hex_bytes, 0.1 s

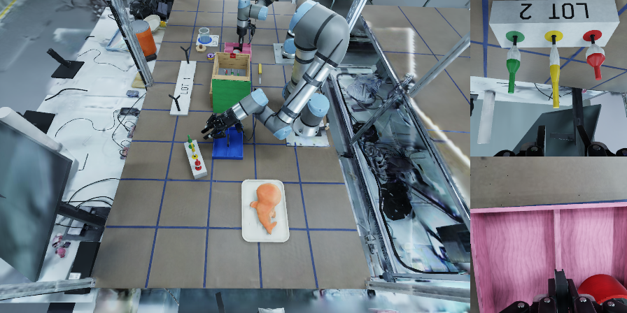R 71 957 1475, -1 100 0, -4 0 -100, 11. L -116 790 554, -81 49 -31, 36 0 -93, 33. Camera 1014, 3 87 48, 100 -3 0

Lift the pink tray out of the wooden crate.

80080080E800800800FFF8008008008008008009DC
